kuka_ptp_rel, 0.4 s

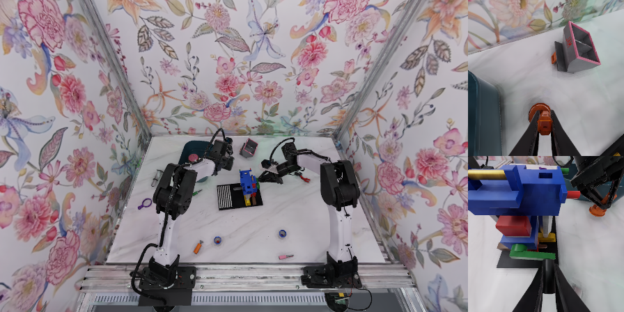R joints 12 129 92 -44 -55 -81, 401 -73 64, -10 82 -57, 99 12 1, 16. L joints -22 123 82 -4 1 0, 516 94 66, 65 -27 -71, -38 -93 0, 17. Camera -124 71 882, 63 -1 -77, 0 -100 1

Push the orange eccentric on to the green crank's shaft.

R: PTP_REL {A1 0.05, A2 -0.88, A3 -5.50, A4 4.74, A5 0.02, A6 0.14}
R: GRIP(9.1)
L: GRIP(0.0)
